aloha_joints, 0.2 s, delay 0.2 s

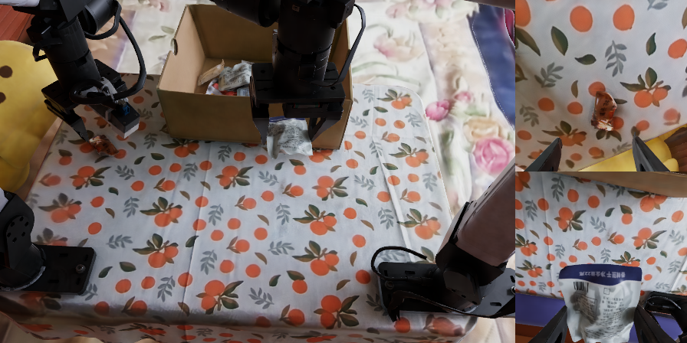R joints 57 91 84 -82 -3 49, 141 -67 169, -4 5 -100, 15 -99 -5, 59. L joints -15 88 58 -62 0 111, 238 245 66, -4 1 -100, -81 58 3, 62. Camera -198 -43 557, 58 3 -81, 5 -100 0
[-0.265, 1.544, 1.008, -1.077, 0.008, 1.931, 0.68, 1.001, 1.593, 1.463, -1.430, -0.049, 0.861, 0.64]

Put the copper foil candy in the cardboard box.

[-0.245, 1.506, 0.966, -1.059, 0.004, 1.957, 0.69, 0.969, 1.610, 1.523, -1.456, -0.065, 0.843, 0.59]
